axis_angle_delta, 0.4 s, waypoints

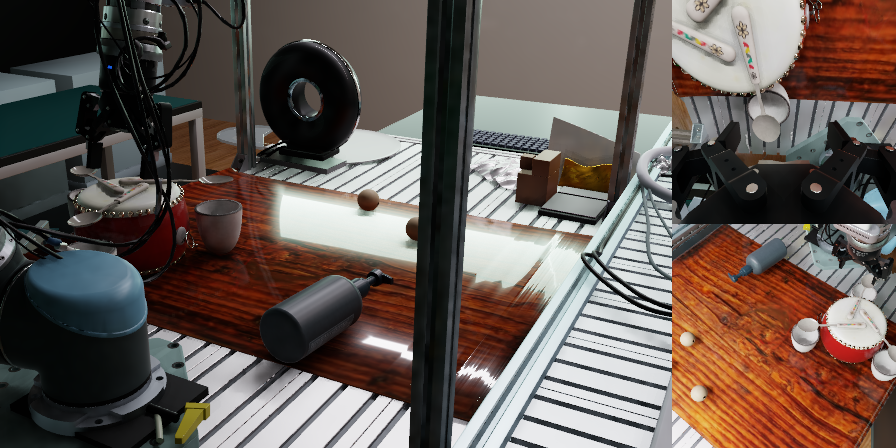R 243 182 173, -25 1 -97, 5 -100 -2, 89. Camera -516 -587 507, 81 45 -37, 49 -87 0

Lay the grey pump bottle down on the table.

position: 4.9 -14.9 -4.1; rotation: -0.33 0.86 -0.39 11.8
